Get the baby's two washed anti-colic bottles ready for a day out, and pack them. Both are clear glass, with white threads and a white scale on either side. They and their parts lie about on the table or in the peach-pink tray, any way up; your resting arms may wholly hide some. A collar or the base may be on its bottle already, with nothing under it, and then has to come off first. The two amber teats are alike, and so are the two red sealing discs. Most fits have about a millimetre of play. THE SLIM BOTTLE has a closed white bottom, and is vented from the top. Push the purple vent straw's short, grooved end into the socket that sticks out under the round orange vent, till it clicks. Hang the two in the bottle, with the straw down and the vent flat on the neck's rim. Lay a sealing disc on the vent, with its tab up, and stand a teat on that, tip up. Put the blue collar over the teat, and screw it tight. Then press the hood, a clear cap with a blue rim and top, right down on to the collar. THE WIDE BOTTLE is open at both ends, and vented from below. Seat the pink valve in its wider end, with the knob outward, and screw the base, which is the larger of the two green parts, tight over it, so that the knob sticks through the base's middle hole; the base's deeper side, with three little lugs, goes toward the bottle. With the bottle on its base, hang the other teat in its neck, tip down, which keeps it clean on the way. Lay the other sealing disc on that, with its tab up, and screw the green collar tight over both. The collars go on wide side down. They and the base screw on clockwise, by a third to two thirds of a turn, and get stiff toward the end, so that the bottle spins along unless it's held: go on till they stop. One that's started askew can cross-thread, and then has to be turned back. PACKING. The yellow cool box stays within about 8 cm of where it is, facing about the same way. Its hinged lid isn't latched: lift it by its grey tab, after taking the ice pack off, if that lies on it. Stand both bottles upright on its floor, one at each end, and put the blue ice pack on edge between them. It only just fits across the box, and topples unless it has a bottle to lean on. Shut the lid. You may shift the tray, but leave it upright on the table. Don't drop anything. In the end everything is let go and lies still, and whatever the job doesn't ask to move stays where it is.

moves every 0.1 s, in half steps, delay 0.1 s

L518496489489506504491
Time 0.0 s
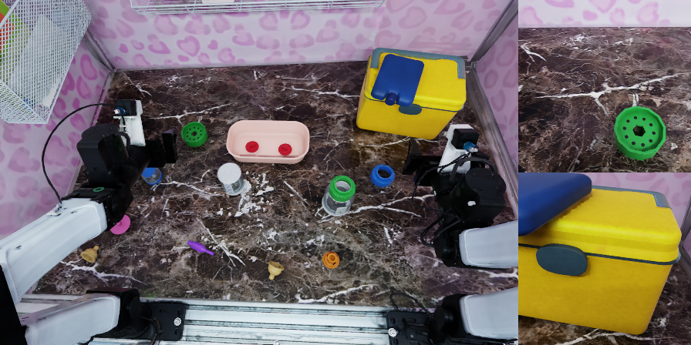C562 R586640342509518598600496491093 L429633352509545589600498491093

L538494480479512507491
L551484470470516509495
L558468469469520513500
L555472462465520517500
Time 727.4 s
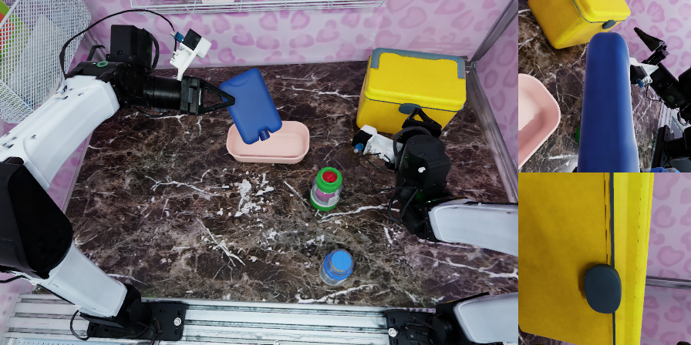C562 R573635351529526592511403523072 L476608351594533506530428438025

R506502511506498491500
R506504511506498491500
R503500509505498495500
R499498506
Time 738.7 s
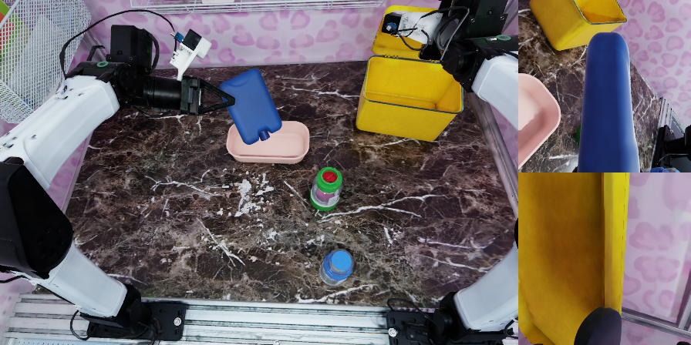C562 R585599390528541587512409539072 L476608351594534506530428438025

hold
hold
R495498483
R491496470
R490490460504502503500
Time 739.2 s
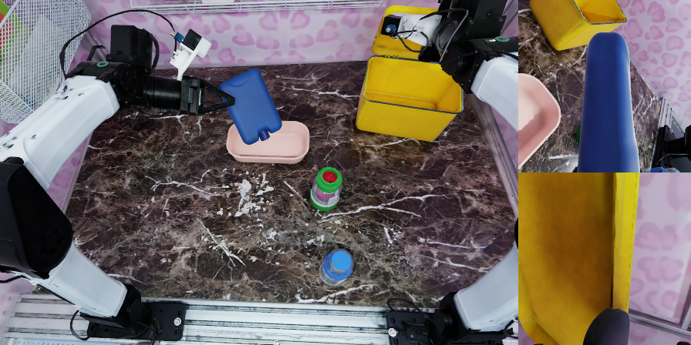C562 R585602389528543586512410541072 L476608351594534506530428438025

R491464466510502502500
R489446470517502505500
R490446474519504507500
R492456474517506509500
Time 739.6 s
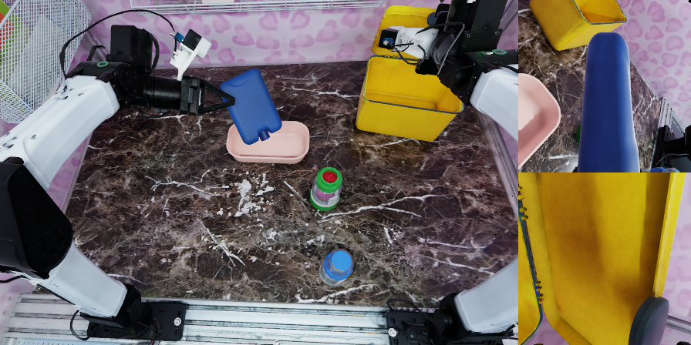C562 R584604385527545585513411543072 L476608351594534506530428438025

R493456479519506509500
R497454483517506507500
R496454485524510516500
R496454487530514525500
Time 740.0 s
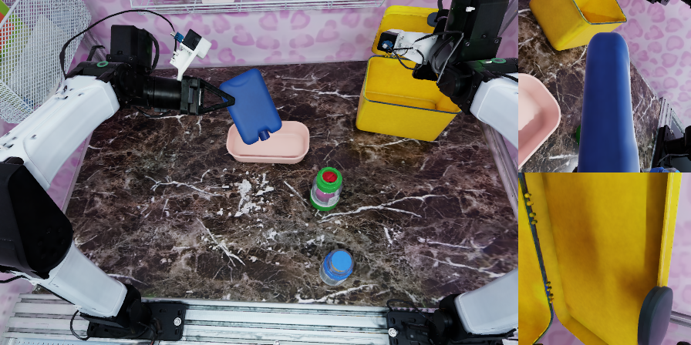C562 R582605382526545586518411541072 L476608351594534506530428438025

R496458487537518534500
R495456491540520539500
R499448496536516530500
R501442496529510519500
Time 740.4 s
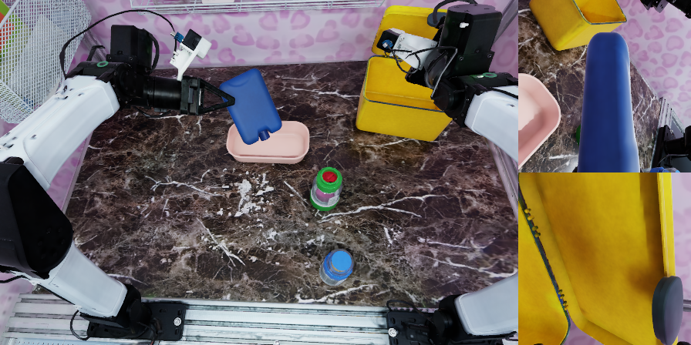C562 R581607381526542587534412532072 L476608351594534506530428438025

R503438496525508510500
R503444494519506505500
R503450494518504503500
R503452492514504500500
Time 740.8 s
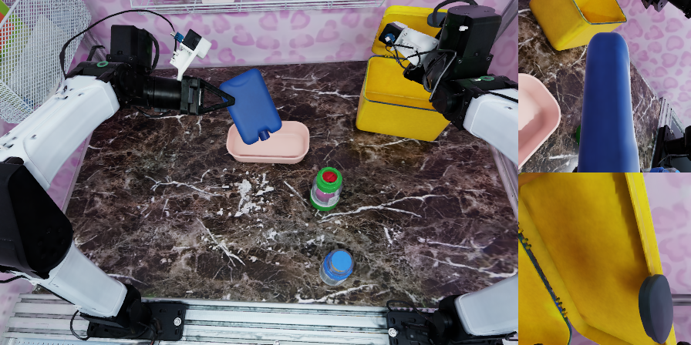C562 R581606381526538589540412526072 L476608351594534506530428438025

R503458494512504500500
R501472496508502499500
R500488500
hold
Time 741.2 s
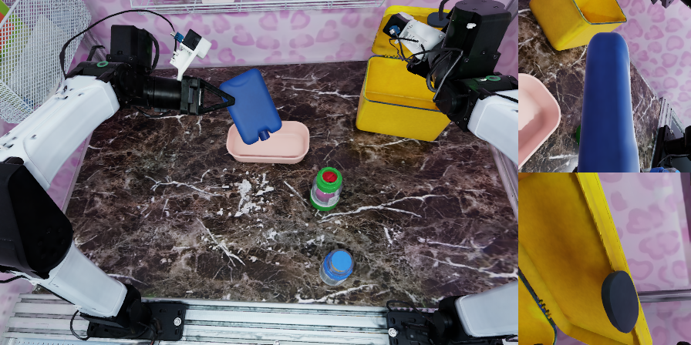C562 R582600380527533591541411520072 L476608351594534506530428438025

hold
hold
R498504500508504511493
R496506497516506525493
R495510495523510536500
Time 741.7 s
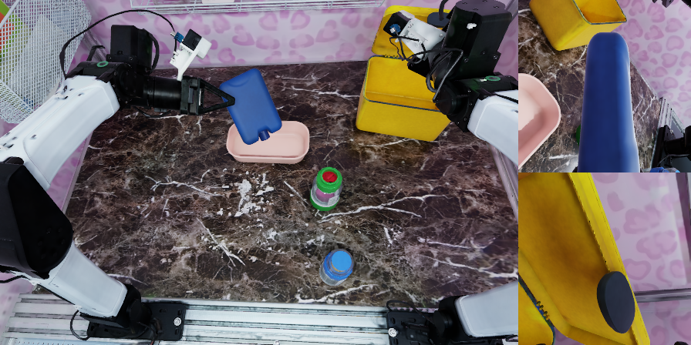C562 R582600380527531591543411518067 L476608351594534506530428438025

R495508491528510543500
R495496491531512548500
R496488489535510548500
R496486489534510550500
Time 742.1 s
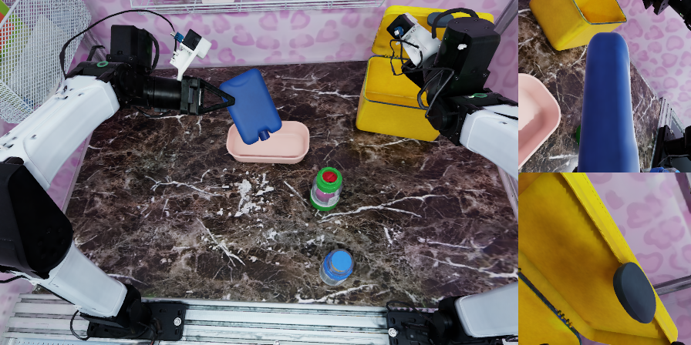C562 R581604379526527592560420507065 L476608351594534506530428438025

R496488487534510550500
R498490486534508550500
R499490484534508550500
R499490482534506550500
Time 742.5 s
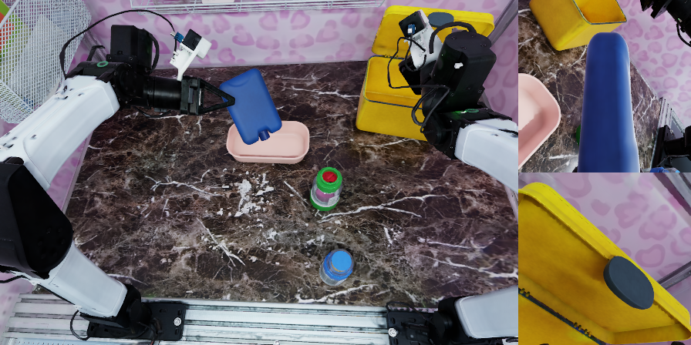C562 R580604376526520595576436492065 L476608351594534506530428438025

R497488479534506550500
R498488477534504550500
R498488477534504550500
R500488476534504550500
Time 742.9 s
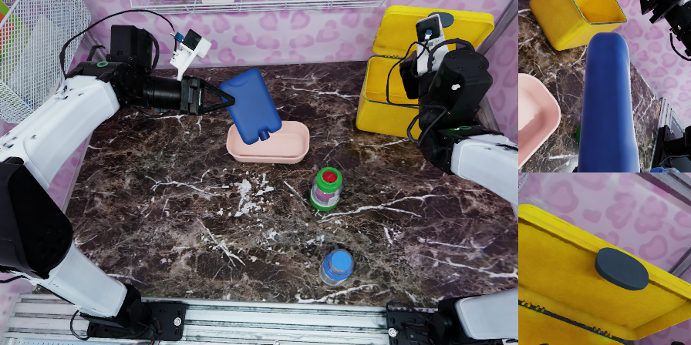C562 R580605373525512596589457482065 L476608351594534506530428438025

R498488475534502552500
R502488486533502548500
R507486497531500546500
R510488512525500534500
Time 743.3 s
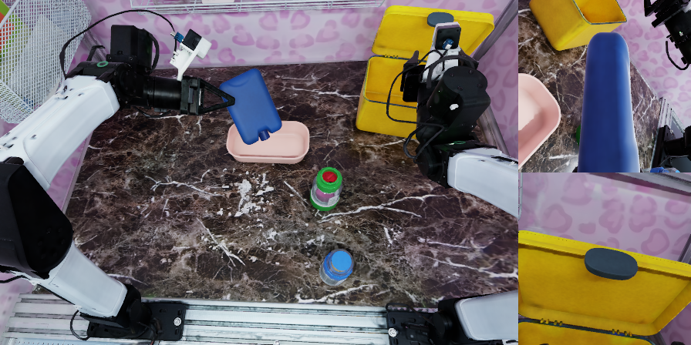C562 R579604370525503597595483476065 L476608351594534506530428438025

R511500522514500525500
R510516528506498515500
R510514528502500511500
R510506526503500507500
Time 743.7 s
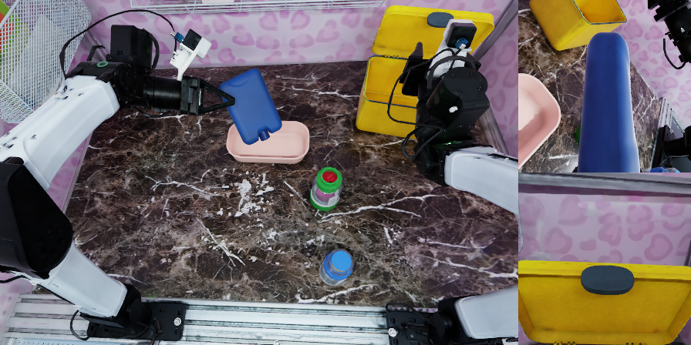C562 R580603372526498597597497474065 L476608351594534506530428438025

R508502526
R510504528
R509508530
R508510524
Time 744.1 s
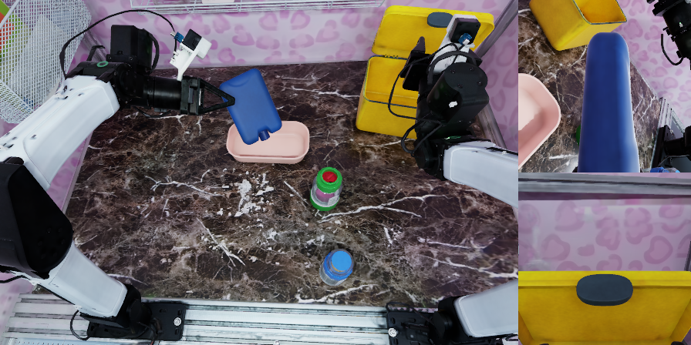C562 R581602374526496596596500474065 L476608351594534506530428438025

R505512519
R504514515
R502514514
R502514514
R502514512
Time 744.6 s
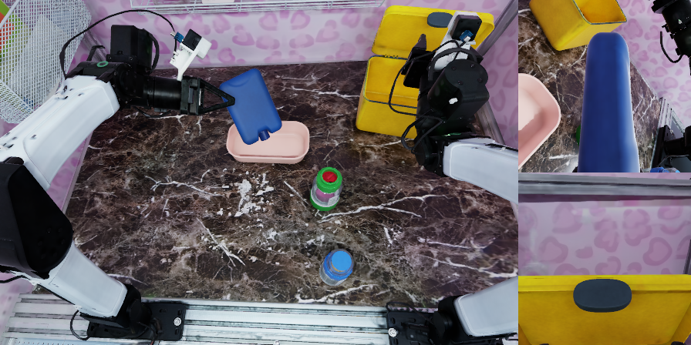C562 R581602375527496596596500473065 L476608351594534506530428438025

R502512511
R499508506
R499502504
hold
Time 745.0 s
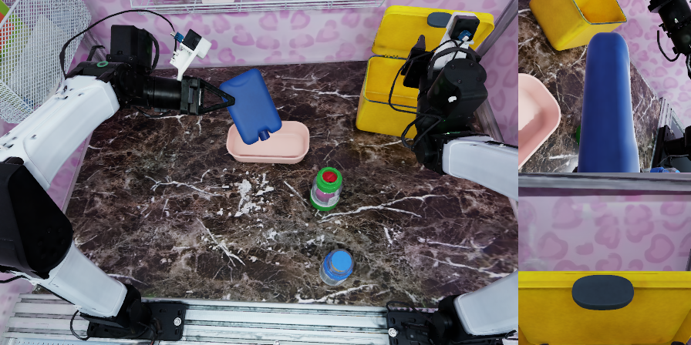C562 R582603377526497596597500474065 L476608351594534506530428438025

hold
hold
hold
R503500517
R507498534
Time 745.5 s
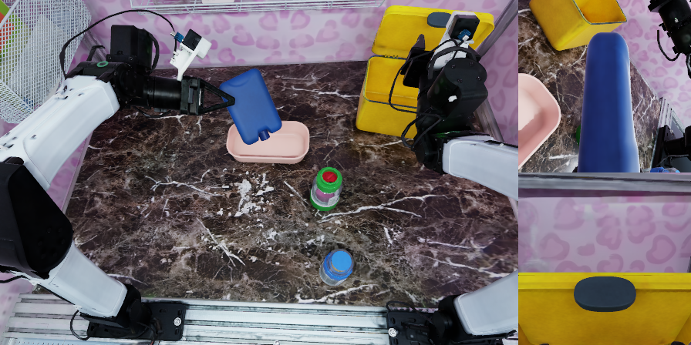C562 R582603377526497597597500474065 L476608351594534506530428438025

R505500529
R506504527
R504508525
R505506529
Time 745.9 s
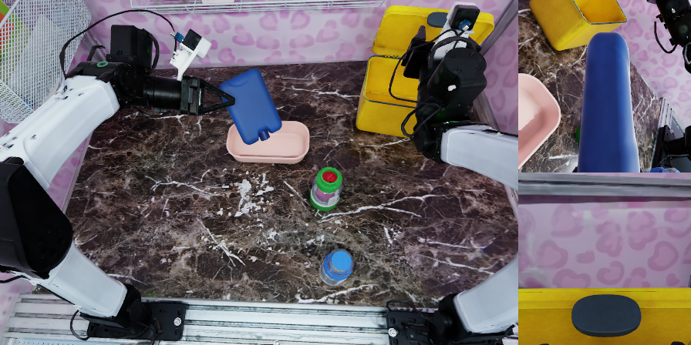C562 R583602382526496596597500474065 L476608351594534506530428438025

R504508523
R503508517
R504508515
R503508517
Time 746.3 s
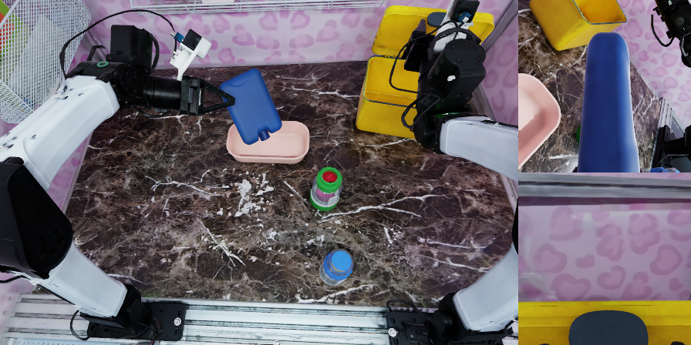C562 R584601386526496596597500474065 L476608351594534506530428438025

R503510517
R503512517
R504510515
R502510511
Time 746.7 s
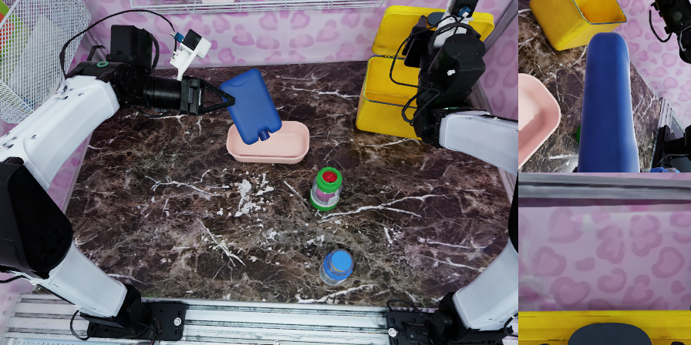C562 R584601388526496596597500474065 L476608351594534506530428438025

R501508504
R500510502
R500510502
R500510502
R500510502
R500508500
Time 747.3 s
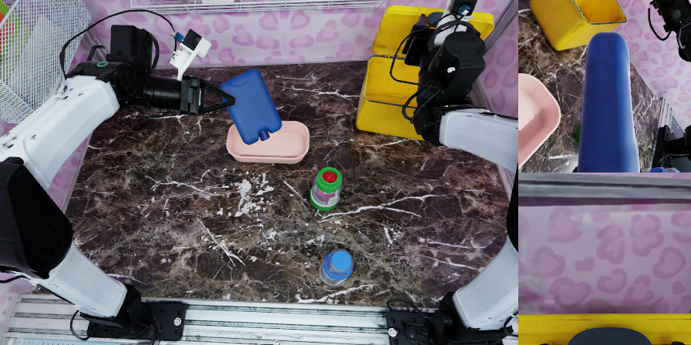C562 R585602389526496597597500474065 L476608351594534506530428438025

R500504500
hold
hold
R500500500500500500477
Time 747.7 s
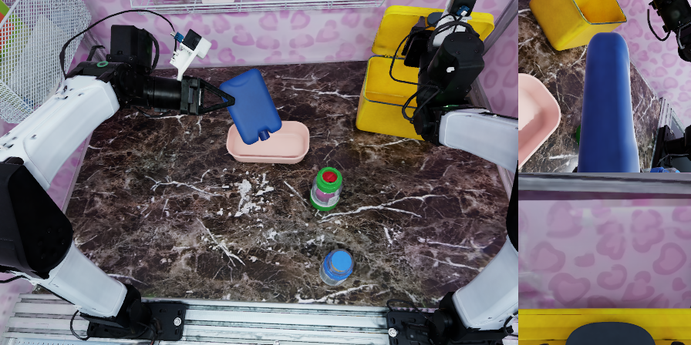C562 R585603389526498597597499474065 L476608351594534506530428438025

R500498500500498500477
R500498500500498500487
R500498500500498500493
R500498500500498500493
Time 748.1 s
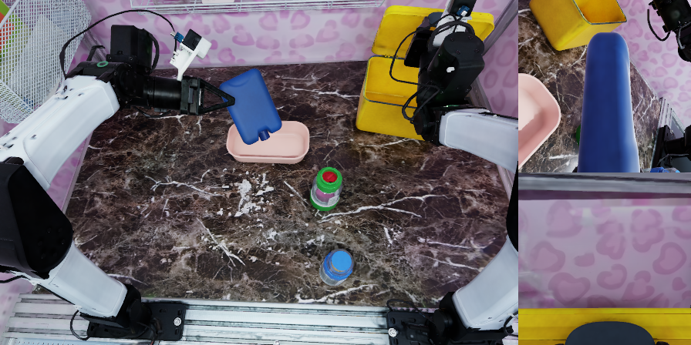C562 R585603389526498597597499474049 L476608351594534506530428438025

R498498500500500500493
hold
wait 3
R504494515487500504490
R509490530476500508490
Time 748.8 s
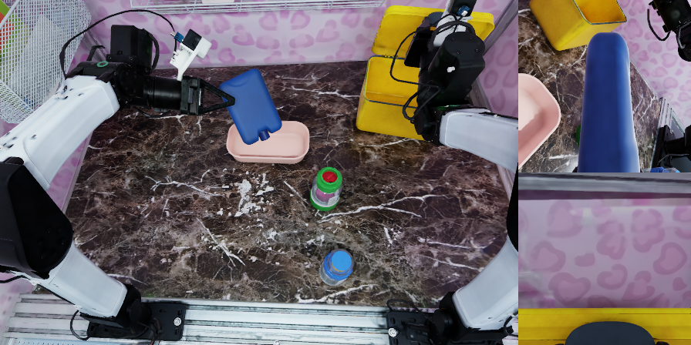C562 R585603390526498597597499474049 L476608351594534506530428438025

R513488547464500512504
R516490553457500513500
R515494555457500513490
R515496547461500514490
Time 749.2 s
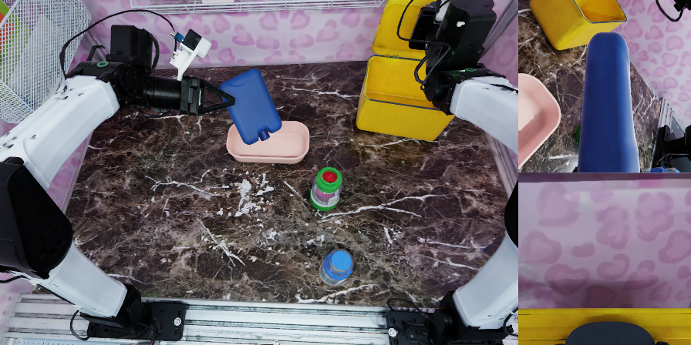C562 R587601397525518595597499474049 L476608351594534506530428438025

R511498534468500511504
R510500526474500510500
R509502522478500509490
R509502520483500507490
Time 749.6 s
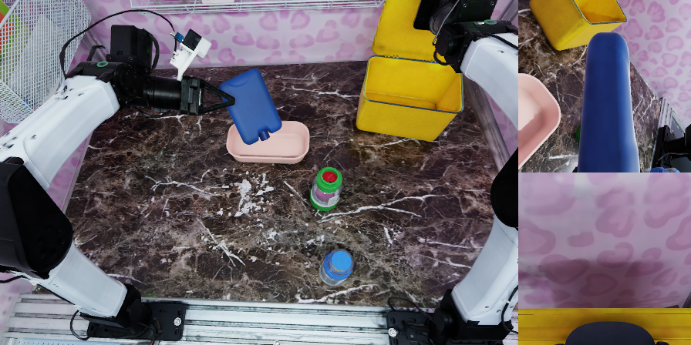C562 R588600404524536590597499474049 L476608351594534506530428438025

R507502517485502508504
R508502515487502506500
R508502513489502506490
R508500513489502506490
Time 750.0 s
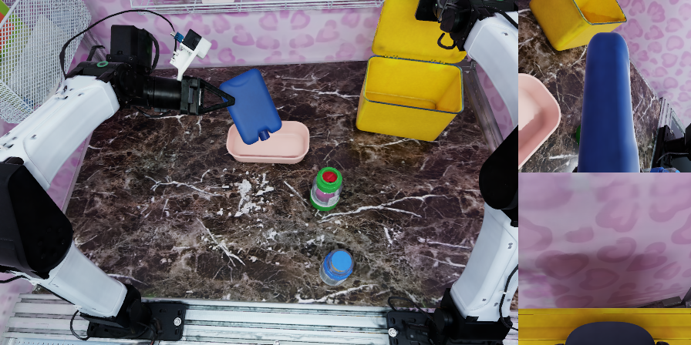C562 R589601407523545587597500475049 L476608351594534506530428438025

R506500511491502507504
R505500505495502505500
R504498501497502504490
hold
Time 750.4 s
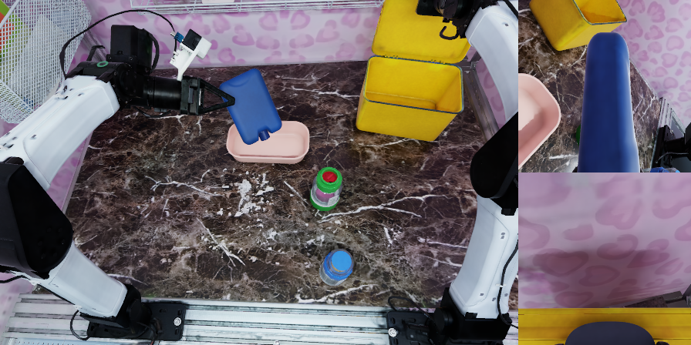C562 R590601409522549584597500475049 L476608351594534506530428438025

R504498501501502504504
R504498501
R504498501502502502490
R504498501
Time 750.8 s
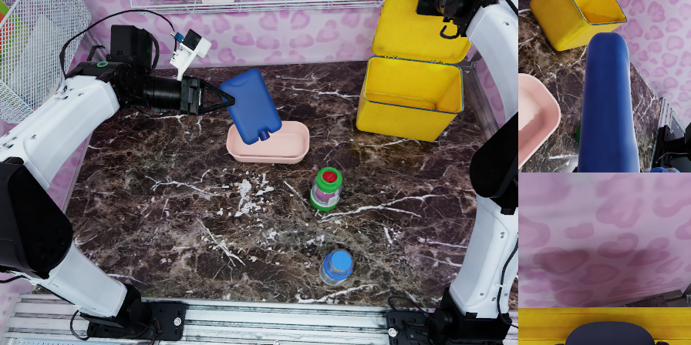C562 R590601409522550584597500475049 L476608351594534506530428438025

R504498501502502502504
R504498501
R504498501502502502490
hold
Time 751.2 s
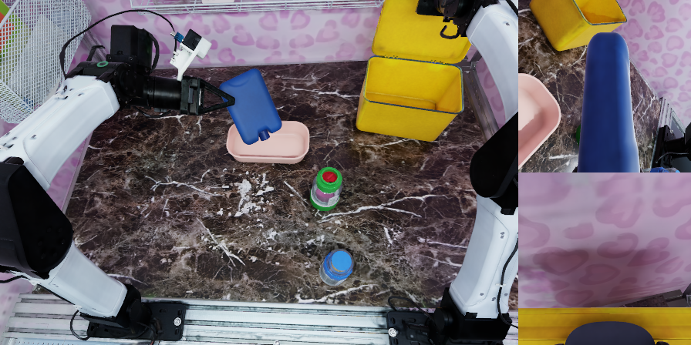C562 R590601409522550584597500475049 L476608351594534506530428438025

R502498500502502502504
R500500500502502502517
R500500502502500500516
R500500500500500498511
